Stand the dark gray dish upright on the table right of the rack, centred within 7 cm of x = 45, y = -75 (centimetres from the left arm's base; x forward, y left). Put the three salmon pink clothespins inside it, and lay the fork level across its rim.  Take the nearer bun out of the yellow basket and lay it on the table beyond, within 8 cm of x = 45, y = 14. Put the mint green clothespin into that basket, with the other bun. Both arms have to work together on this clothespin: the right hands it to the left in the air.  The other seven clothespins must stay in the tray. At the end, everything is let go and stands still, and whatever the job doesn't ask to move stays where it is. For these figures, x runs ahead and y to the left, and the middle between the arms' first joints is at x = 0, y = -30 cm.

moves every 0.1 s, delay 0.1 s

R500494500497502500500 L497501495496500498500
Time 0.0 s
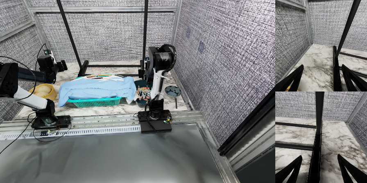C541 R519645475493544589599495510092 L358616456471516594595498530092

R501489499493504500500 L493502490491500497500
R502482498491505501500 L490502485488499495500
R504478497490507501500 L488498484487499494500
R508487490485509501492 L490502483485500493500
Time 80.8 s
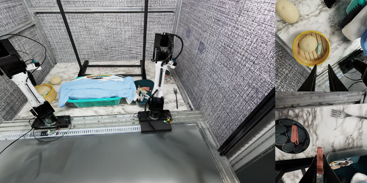C541 R547643466512599499499499400013 L335630413525596514585485449026

R519505540502493498490
R518506538501493497490
R518507539500492497490
R516508535500493498490
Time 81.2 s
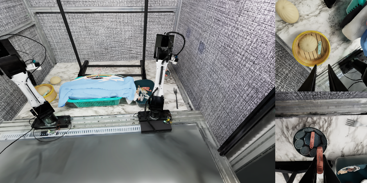C541 R553643479514599503505502400013 L335630413525596514585485449026

R514515528500495499490
R511520519499497499490
R508522517
R506519515
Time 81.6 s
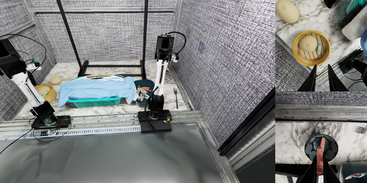C541 R556646484515599502508501400013 L335630413525596514585485449026

R504518512
R503517508
R502517507
R502519506
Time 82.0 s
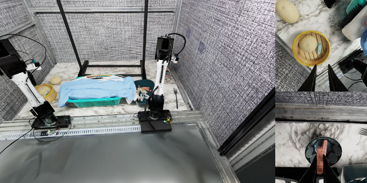C541 R556649485515599502509500400013 L335630413525596514585485449026

R502521505
R502521506
R502521506
R502519506
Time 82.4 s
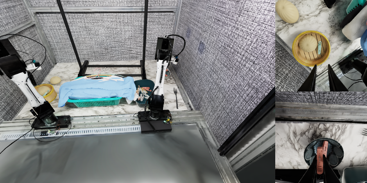C541 R556651485515599502509500400013 L335630413525596514585485449026

R501516506
R501515505
R501514505
R501514504
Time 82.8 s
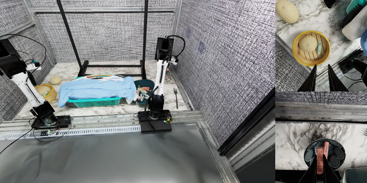C541 R556652485515599502509501400013 L335630413525596514585485449026

R501513504
R501512503
R500508502
R500503502
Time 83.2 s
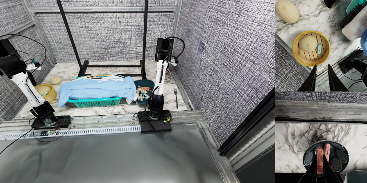C541 R556655486515599502509500400013 L335630413525596514585485449026

hold
hold
hold
hold
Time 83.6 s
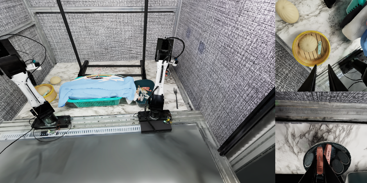C541 R557655486515599502509501400013 L335630413525596514585485449026

R500499500499500500514
R500499500499500500509
R500499500500500500507
R500498501
R500497501
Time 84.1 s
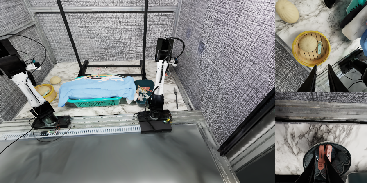C541 R557656486515599502509501400022 L335630413525596514585485449026

R500497501
R500497501
R498484500
R496470500
R489465491500502501500
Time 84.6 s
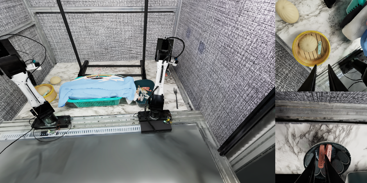C541 R557651488515599503509502400022 L335630413525596514585485449026

R483466479500505502500
R473477465499507503500
R466481460500509504500
R466485464502510504500
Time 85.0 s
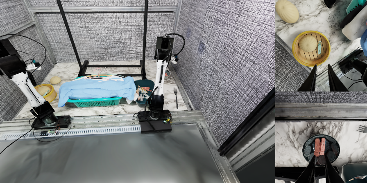C541 R551646477514599499504498400022 L335630413525596514585485449026

R467489468504511505493
R467493470505512505493
R467494471505512505500
R465493472505512505500
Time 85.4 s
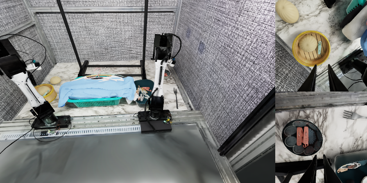C541 R543645467512599497495497400015 L335630413525596514585485449026

R465493471506512505500
R465494469505512505500
R465494467505512506500
R465495468505513506500
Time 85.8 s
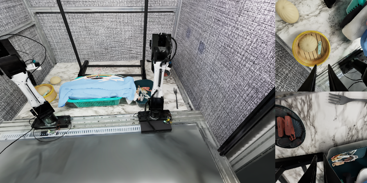C541 R532644456509600498485500401015 L335630413525596514585485449026

R466496467504513506500
R467503468503513506500
R471508472503512506500
R475511476503511506500
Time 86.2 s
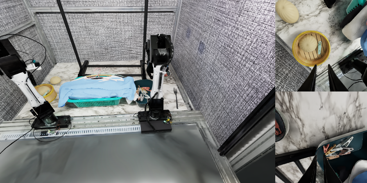C541 R524645447506600499477500403015 L335630413525596514585485449026

R479510481503510505500
R485510489503507504500
R489511494503505504500
R492512497502503503500
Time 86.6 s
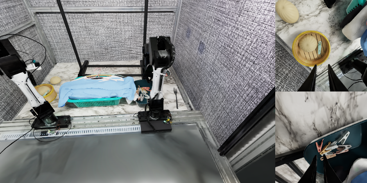C541 R520649442504600499470501405015 L335630413525596514585485449026

R493511498502502503500
R493510498502501503500
R494511497501501503500
R494512495
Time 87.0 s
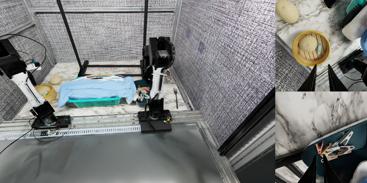C541 R520651442504600501469502405015 L335630413525596514585485449026

R494511496
R494509495
R494506496
R494505495
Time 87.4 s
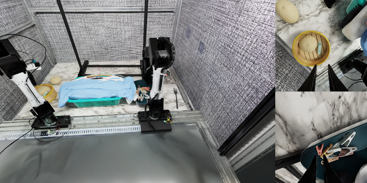C541 R520653443503600502469503405015 L335630413525596514585485449026

R494505495
R494505494
R495504495
R497502497
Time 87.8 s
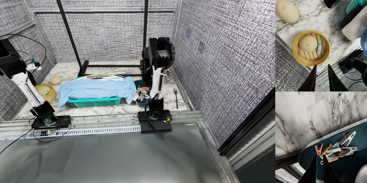C541 R519654441502600501469502405015 L335630413525596514585485449026

hold
hold
hold
hold
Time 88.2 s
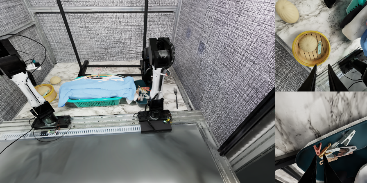C541 R518654441501600501469501405015 L335630413525596514585485449026

R499504499499501501500
R498508498497501502500
R498516498497501502500
R499520499
R501520500
R501513502
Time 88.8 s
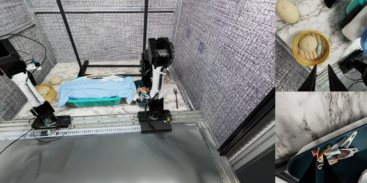C541 R517659440499600497468497405015 L335630413525596514585485449026

R501510504
R501509504
R501510502
R501510501
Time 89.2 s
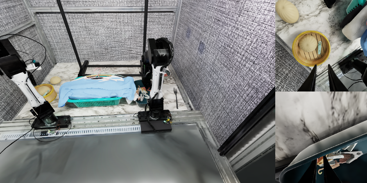C541 R517662440499600498468498405015 L335630413525596514585485449026

R501510501
R501510502
R501508502
R501507501
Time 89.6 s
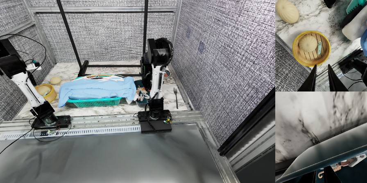C541 R517665440499600498468498405015 L335630413525596514585485449026

R501503501
R501502501
R502502500
R502502499
